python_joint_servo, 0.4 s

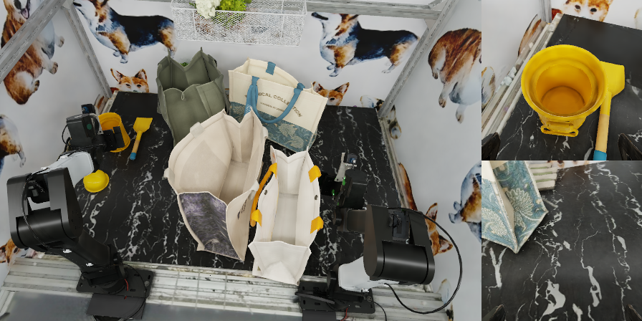R joints -5 84 19 37 -4 5, 365 -323 69, 88 0 -47, -6 -99 -11, 94. L joints 19 88 47 7 1 0, 418 437 132, 79 24 -56, 29 -96 0, 93. Camera -166 -35 884, 57 2 -82, 6 -100 2
right.servo_j([-0.093, 1.470, 0.334, 0.652, -0.078, 0.094])
right.gripper.move(0.094)
left.servo_j([0.328, 1.540, 0.828, 0.118, 0.019, -0.001])
left.gripper.move(0.093)

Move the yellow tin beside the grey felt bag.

left.servo_j([0.318, 1.595, 0.858, 0.195, 0.011, 0.002])
left.gripper.move(0.094)
